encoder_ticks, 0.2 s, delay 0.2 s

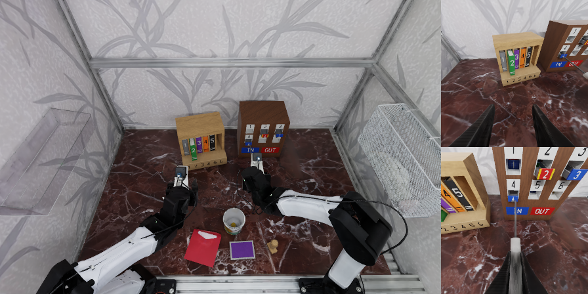R joints 43 99 54 8 37 23, 394 -77 120, 88 -1 -48, 0 -100 2, 16. L joints -35 62 27 12 -29 -12, 318 178 172, 94 -8 -35, -8 -100 0, 57. Camera -119 59 889, 64 0 -77, -1 -100 0
2539,3176,2659,2142,2469,2311,16,1649,2749,2350,2182,1719,1916,57

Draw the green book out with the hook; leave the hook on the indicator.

2525,3200,2670,2190,2459,2290,0,1649,2749,2350,2182,1719,1916,57
